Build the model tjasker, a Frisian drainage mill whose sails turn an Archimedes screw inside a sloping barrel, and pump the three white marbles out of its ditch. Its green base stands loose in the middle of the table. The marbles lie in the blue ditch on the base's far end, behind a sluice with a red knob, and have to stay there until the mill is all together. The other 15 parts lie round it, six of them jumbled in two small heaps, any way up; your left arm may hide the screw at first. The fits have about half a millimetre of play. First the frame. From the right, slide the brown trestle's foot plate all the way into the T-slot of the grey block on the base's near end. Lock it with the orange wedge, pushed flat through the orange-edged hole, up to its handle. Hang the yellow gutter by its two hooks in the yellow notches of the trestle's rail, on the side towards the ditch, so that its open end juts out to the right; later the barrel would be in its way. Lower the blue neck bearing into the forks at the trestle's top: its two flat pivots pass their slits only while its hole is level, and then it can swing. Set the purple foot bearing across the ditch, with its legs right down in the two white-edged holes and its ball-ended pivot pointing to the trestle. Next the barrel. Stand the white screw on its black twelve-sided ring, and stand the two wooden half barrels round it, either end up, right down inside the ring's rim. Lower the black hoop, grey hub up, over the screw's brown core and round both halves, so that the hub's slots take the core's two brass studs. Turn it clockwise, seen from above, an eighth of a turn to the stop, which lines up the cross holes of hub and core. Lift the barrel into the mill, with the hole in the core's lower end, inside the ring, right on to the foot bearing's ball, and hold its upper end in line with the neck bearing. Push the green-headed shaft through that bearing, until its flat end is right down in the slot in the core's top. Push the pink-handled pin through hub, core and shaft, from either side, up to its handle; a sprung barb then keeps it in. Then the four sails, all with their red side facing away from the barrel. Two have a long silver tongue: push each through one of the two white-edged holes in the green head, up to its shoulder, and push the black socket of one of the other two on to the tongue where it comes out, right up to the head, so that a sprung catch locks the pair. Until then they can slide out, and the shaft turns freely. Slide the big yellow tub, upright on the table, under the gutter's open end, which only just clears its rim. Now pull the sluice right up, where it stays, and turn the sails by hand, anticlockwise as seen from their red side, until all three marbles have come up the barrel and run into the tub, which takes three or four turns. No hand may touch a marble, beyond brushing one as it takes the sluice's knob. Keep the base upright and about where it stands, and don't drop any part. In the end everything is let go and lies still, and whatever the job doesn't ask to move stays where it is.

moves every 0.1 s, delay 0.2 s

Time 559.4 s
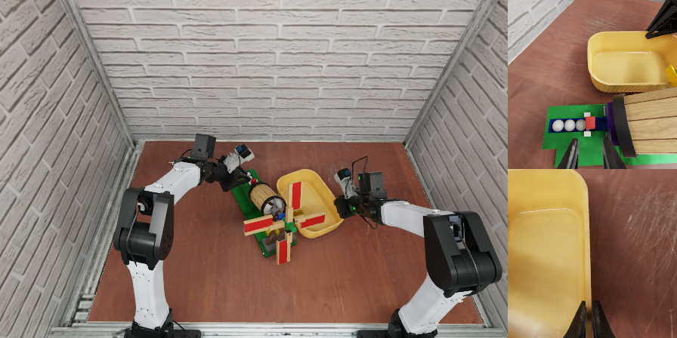C551 R573713387473578557592504539016 L496694398574560531540498408021

R495495494498499504500 L514516504
R496490493497499505500 L513516504
R498480489497500505500 L510517503
R500470486497500505500 L507517501
